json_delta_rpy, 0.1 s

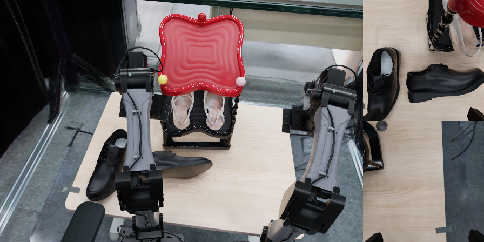R 278 -228 294, 45 2 -90, -1 -100 -3, 92. L 270 227 300, 45 0 -89, 1 -100 0, 92. Camera -366 54 974, 68 7 -73, 13 -99 1

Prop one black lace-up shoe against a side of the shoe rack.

{"left": {"position": {"x": -2.4, "y": -0.5, "z": -5.3}, "rotation": {"roll": 0.7, "pitch": 0.4, "yaw": -3.7}}}
